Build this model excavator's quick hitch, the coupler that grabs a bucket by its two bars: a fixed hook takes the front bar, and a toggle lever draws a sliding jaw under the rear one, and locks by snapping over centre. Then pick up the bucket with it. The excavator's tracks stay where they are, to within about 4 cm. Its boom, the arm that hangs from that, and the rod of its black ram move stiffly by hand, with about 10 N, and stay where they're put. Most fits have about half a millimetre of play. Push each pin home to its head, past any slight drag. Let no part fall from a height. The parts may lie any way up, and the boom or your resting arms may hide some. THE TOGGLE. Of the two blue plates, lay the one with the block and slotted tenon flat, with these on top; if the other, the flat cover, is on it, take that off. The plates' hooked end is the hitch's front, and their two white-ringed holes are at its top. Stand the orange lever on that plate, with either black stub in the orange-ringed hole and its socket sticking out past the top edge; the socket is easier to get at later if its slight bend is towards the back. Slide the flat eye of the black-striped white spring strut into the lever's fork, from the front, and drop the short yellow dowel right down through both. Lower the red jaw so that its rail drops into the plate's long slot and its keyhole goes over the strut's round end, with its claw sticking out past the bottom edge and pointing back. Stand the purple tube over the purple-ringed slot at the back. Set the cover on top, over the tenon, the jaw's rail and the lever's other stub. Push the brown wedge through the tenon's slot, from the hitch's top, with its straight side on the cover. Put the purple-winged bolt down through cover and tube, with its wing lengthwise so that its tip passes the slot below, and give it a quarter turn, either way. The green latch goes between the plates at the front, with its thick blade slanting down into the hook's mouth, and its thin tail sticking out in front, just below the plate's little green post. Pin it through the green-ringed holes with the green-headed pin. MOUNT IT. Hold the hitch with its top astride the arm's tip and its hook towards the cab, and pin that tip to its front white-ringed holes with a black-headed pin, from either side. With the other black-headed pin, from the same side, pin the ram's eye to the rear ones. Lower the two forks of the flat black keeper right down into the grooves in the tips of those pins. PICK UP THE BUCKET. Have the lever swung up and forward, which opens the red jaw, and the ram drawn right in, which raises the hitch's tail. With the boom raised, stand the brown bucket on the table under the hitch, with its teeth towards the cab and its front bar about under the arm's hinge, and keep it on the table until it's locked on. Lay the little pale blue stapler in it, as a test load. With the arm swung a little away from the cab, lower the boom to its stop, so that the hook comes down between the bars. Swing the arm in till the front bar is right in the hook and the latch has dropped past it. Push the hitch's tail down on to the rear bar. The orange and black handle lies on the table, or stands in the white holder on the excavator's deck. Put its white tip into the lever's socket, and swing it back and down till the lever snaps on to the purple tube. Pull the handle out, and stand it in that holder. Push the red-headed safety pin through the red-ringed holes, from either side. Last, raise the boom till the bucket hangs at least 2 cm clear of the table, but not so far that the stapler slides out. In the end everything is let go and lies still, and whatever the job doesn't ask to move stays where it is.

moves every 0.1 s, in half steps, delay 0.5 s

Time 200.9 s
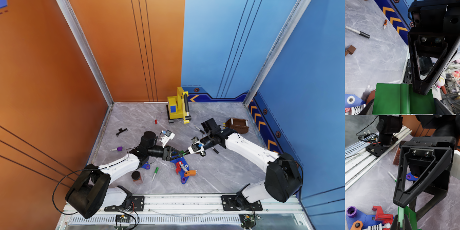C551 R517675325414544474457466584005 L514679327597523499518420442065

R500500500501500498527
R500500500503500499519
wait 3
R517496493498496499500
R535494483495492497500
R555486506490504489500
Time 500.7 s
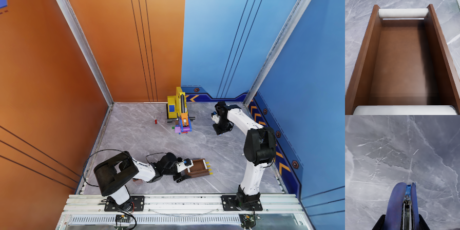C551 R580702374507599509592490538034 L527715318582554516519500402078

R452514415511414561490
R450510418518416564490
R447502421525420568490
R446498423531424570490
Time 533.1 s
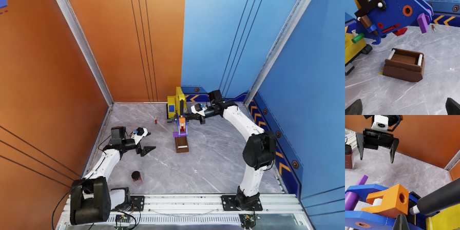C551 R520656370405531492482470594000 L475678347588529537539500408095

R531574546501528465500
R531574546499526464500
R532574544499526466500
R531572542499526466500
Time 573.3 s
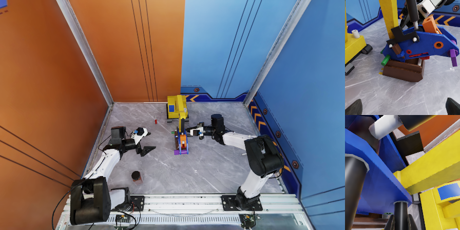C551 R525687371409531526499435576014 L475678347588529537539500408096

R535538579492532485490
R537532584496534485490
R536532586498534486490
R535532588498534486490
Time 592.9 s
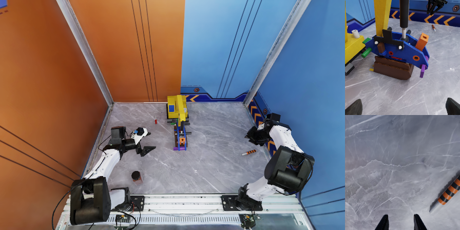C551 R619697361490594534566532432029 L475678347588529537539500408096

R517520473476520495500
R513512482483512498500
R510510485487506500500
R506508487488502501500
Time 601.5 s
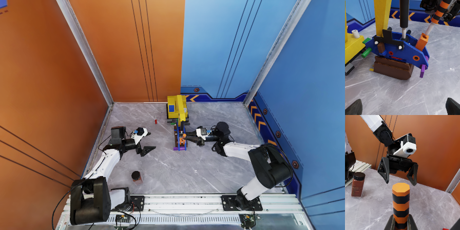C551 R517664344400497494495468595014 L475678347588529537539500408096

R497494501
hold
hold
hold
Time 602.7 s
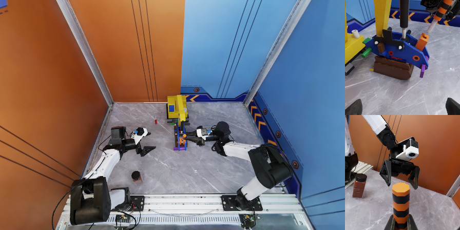C551 R516663343400496491493465594014 L475678347588529537539500408096

R502508501
R502510501
R502510501
R502510501
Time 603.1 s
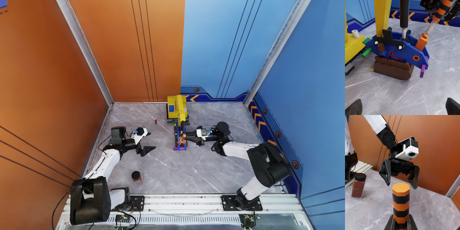C551 R516663344400496491493465593014 L475678347588529537539500408096

R502508501
R503506499
R501506498
R501504498
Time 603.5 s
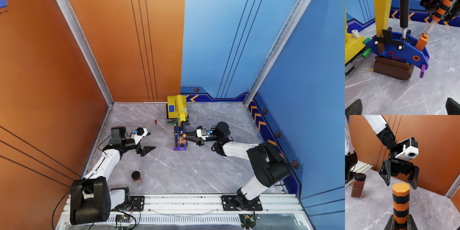C551 R516663344401495491493464593014 L475678347588529537539500408096

R501506498
R501506498
R501504498
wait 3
R500502500
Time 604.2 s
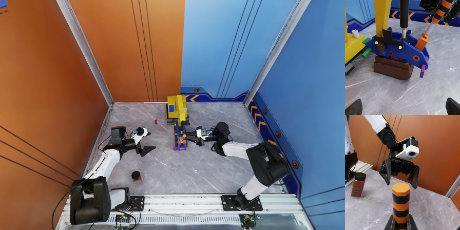C551 R516664344401496491493464593014 L475678347588529537539500408096

R502502501
R501506503
R503508504
R503508504
R503508504
R502506505
R502506505
R502504505
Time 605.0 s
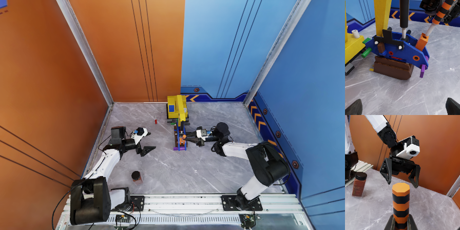C551 R516665343401496491493465593014 L475678347588529537539500408096

R502502505
R503500504
R503500504
R504504506
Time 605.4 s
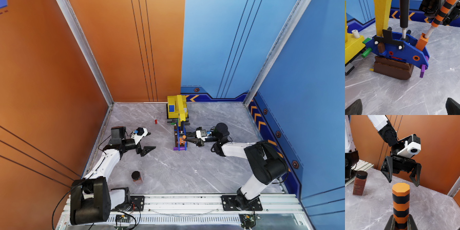C551 R516666344401496490492465593014 L475678347588529537539500408096

R503506508
R502512510
R502514510
R501516512
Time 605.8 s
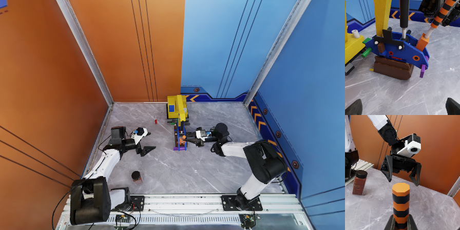C551 R516667344401496490492465593014 L475678347588529537539500408096

R502516510
R502514510
R500514509
R501508507
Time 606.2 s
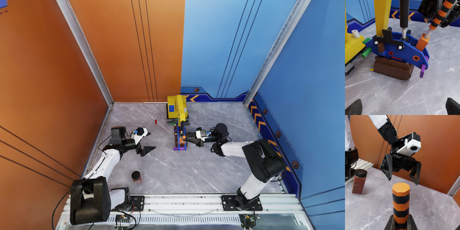C551 R516668344401496490492465593014 L475678347588529537539500408096

R500504504
R500502504
R500502504
R500502504
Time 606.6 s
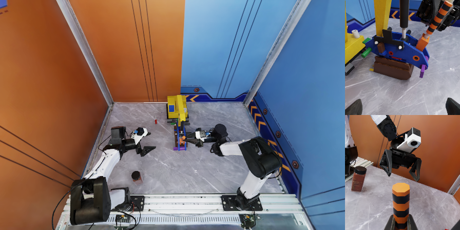C551 R516671346401496490492465593014 L475678347588529537539500408096

R500502504
R500502504
R500502504
R500502504
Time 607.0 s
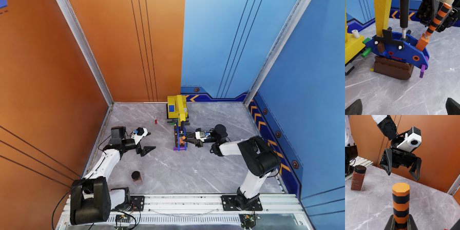C551 R516672346401496490493464593014 L475678347588529537539500408096

R500502504
R500502504
R500502504
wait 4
R500502500496500498514
R500502500496500498514
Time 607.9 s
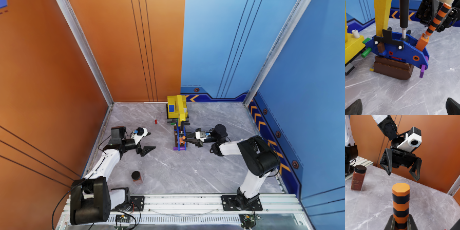C551 R516672346401496490492464593014 L475678347588529537539500408096

R500502500496500498512
R501496498
R501492498
R501490498505500503500
R500504500503502495500
R499516502498506486500
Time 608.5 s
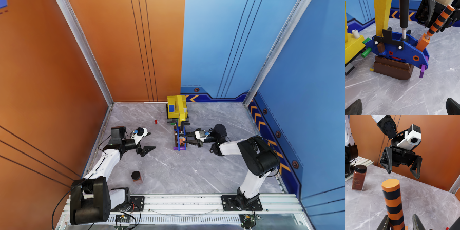C551 R516673346401497490492467594026 L475678347588529537539500408096

R500512500501508480500
R501496498505508480500
R499488497510508480500
R499492497510508480500
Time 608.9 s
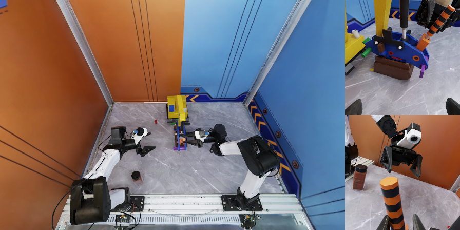C551 R516673346401497490492468594027 L475678347588529537539500408096

R497496496508508479500
R498498495508508479500
R496494494509506478500
R497492492509506478500
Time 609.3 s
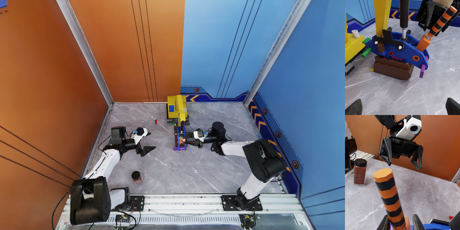C551 R517675347400505494492471595027 L475678347588529537539500408096

R499498493509508473500
R502506492506510469500
R503506490507512461500
R504502491507514457500
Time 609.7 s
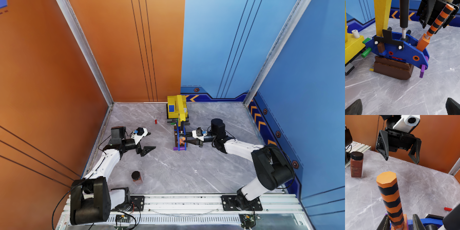C551 R517675347401515499494470595027 L475678347588529537539500408096

R500488491512514457500
R498480490513512460500
R495476491512508470500
R495474491513504482500
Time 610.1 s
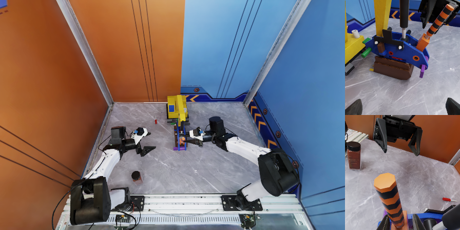C551 R517675348404528503495470595027 L475678347588529537539500408096

R497480492511500492500
R497480492509498495500
R496476494509496500500
R495472493511496501500
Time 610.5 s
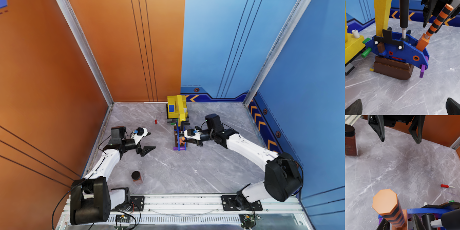C551 R516674347412546510495469595027 L475678347588529537539500408096

R495474493512496503500
R492474494512496503500
R494474495511496505500
R495480497507496503500
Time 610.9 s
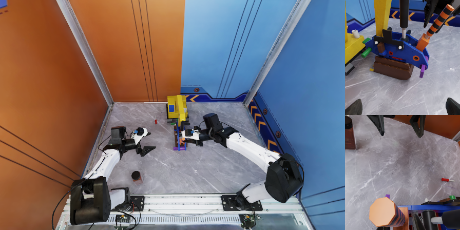C551 R516674347416552513495469595027 L475678347588529537539500408096

R497486501505498503500
R497492501
hold
hold
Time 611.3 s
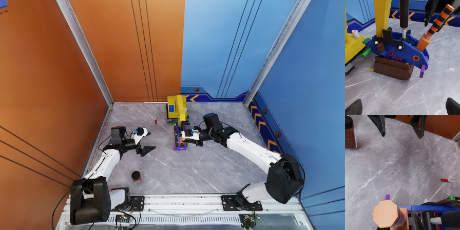C551 R516673346416552513494467594027 L475678347588529537539500408096

hold
R498500499
R496500500
R494498499
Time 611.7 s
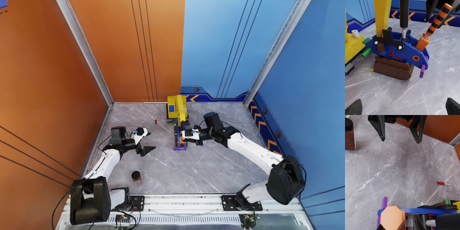C551 R516671346415551514493464593027 L475678347588529537539500408096

R492498498
R493498501500502500495
R496498503500502500495
R499498506500504500492
R501498507500504500492
R501498507500504500492
R501498507500504500493
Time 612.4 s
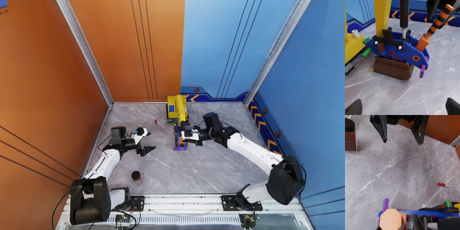C551 R515671346415551513492464593027 L475678347588529537539500408096

R499498506500502500494
R500498504500502500495
R500498504500502500495
R501500503500502500506
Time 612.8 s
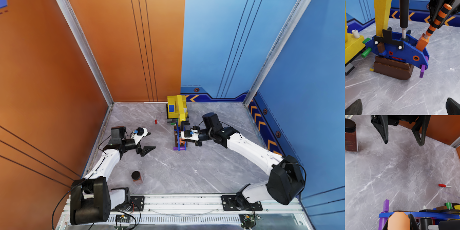C551 R515671345415551512492464593016 L475678347588529537539500408096

hold
hold
hold
R503506490517486493500 L494500499
